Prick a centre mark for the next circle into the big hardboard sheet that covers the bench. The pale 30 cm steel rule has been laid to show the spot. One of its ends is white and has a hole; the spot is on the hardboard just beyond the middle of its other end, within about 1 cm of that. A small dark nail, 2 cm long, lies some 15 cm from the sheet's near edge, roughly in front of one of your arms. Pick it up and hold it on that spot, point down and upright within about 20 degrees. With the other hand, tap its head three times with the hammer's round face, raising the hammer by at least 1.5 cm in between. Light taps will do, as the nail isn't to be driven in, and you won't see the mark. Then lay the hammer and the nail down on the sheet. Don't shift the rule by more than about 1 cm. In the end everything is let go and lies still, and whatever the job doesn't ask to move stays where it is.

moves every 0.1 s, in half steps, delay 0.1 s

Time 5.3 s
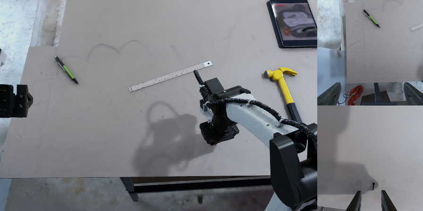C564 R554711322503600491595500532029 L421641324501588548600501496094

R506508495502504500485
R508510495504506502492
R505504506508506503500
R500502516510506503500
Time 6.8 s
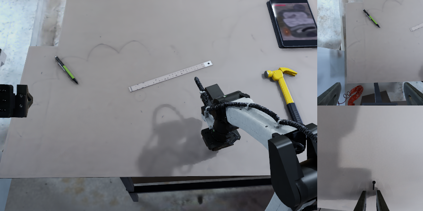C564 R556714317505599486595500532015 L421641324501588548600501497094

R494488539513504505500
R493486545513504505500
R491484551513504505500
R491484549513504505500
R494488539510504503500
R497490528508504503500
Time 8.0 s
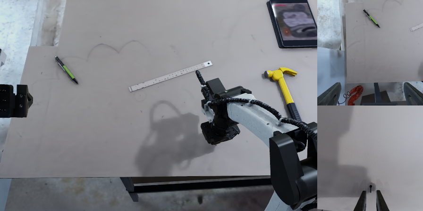C564 R555712323503600492595500530015 L421641324501588548600501497094

hold
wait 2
R500506496
R501510492
R501512490
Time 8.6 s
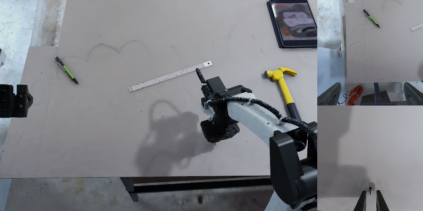C564 R554712324502600493595500530015 L421641324501588548600501497094

R502512486
R504512483
R506510483
R506508483
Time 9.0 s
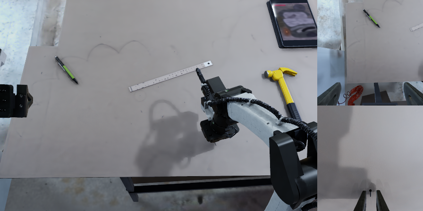C564 R554713324502600494595500530015 L421641324501588548600501497094

R506508483
R504508483
R505506487
R503502494
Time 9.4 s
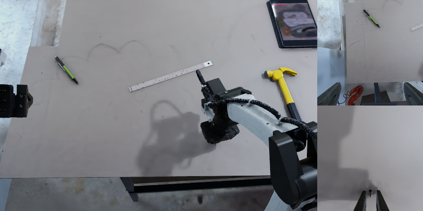C564 R555714323503600492595500530015 L421641324501588548600501497094

hold
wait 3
R500496496
R499494492
R499494494
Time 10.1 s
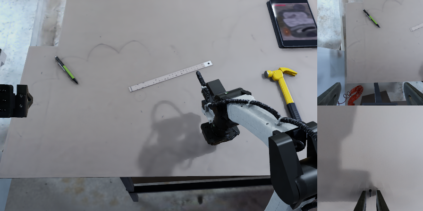C564 R555714322503600491596500530015 L421641324501588548600501497094

R498492498
R498492498
R498492498
R498492498
R498492498
R498492500
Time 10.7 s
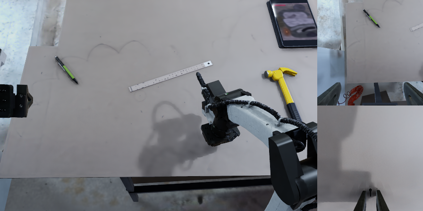C564 R555714321503600491595500530015 L421641324501588548600501497094

R498492502
R498496502
hold
hold
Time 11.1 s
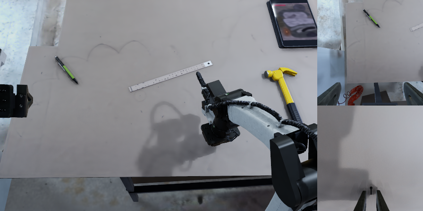C564 R555713321503600492595500530015 L421641324501588548600501497094

hold
R500498500
R502500498
R502498498
R500498498
R500500498
R502500498
hold
R502500496
R502500496
R502500496
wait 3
R502506496496500500500
R504512496494500499500
R503516494494500499500
R503518494492500497500
R503518494492500497500
R503516494494500497500
R503516494494500497500
R503516494494500497500
R503516494494500499500
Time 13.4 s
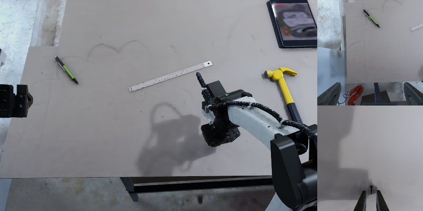C564 R555714321503600491595500530015 L421641324501588548600501497094

R504512496
R502508498
R502508498
R502508498496500498495
R504508498496500498495
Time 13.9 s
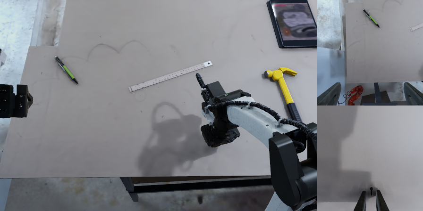C564 R555715320503600491595500530013 L421641324501588548600501497094

R504508498496500498495
R504508498496500498495
R502508498498500498495
R502508498
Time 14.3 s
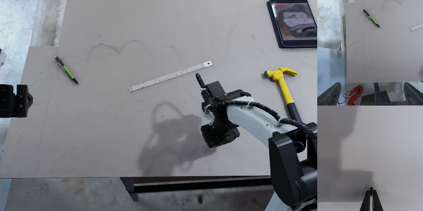C564 R555714320503599490595500530001 L421641324501588548600501497094

R502508498
R502508498
R502508498
R502508498
R502508498
R502508498
R502508498
R502508498
R502508498
R502508498
R500508498
R488486497
R476466499498504500500
R450456499498512500500
R426446504500522500500
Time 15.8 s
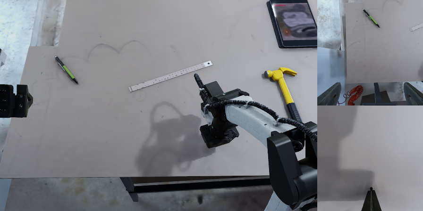C564 R553713320505599489596499529001 L421641324501588548600501497094

R416446507502528502500
R412456503500534502500
R413466499500538502500
R409470500500542502500
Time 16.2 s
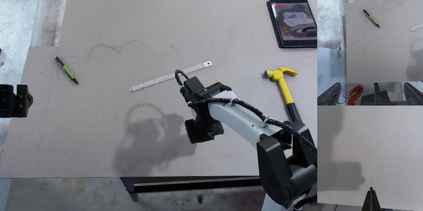C564 R539708322504599490598498518001 L421641324501588548600501497094

R436474499500532502500
R434476501500534504500
R428480502500534502500
R412482505500538502500
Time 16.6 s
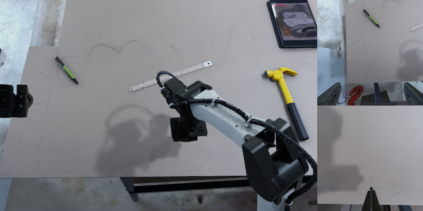C564 R528707322503599490600497504001 L421641324501588548600501497094

R428482502500528504500
R430486499500530504500
R432490499500532504500
R424494506502534504500
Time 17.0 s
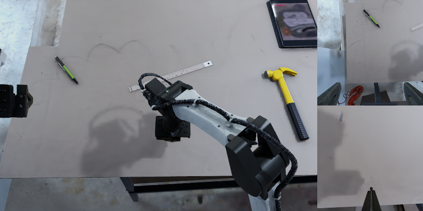C564 R517708322501599490600498491001 L421641324501588548600501497094

R432494501502528504500
R442496500500524504500
R454498503500520504500
R462500504500518504500
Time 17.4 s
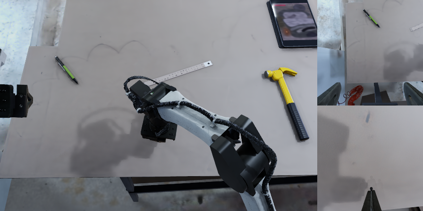C564 R507712322500599490598497479001 L421641324501588548600501497094

R468500503502514502500
R468496503502510504500
R467492508505508506500
R469490507505506506500
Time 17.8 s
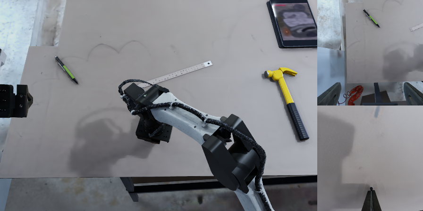C564 R505714322501599489597496475001 L421641324501588548600501497094

R473488509505506506500
R477492509505504506500
R479496508505502506500
R481498506503502506500
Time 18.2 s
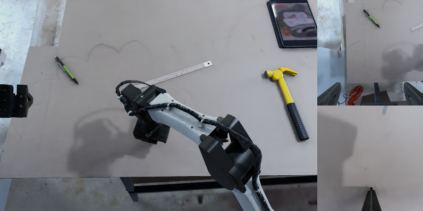C564 R503714322501599489596496473001 L421641324501588548600501497094

R481498506503500506500
R481498508503500506500
R481498506503500506500
R481498508503500506500
R481498506505500506500
R483498506505500506500
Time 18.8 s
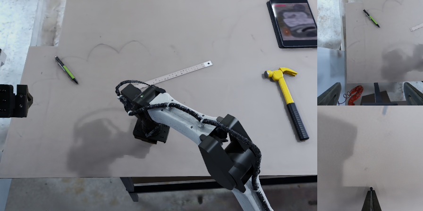C564 R503714322501599489596496473001 L421641324501588548600501496094

R483498506505500506500
R485498506505500506500
R487498505503500506500
R488498505
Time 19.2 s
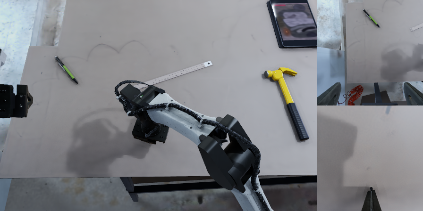C564 R502714322501599490596497473001 L421641324501588548600501496094

R490498505
R490498505
R494498505
R498498504
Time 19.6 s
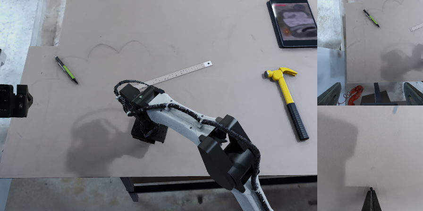C564 R501714323499600490596499473001 L421641324501588548600501496094

hold
hold
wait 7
R502494500500500500540 L500500500500500500460
R502492498500500500540 L500500500500500500460
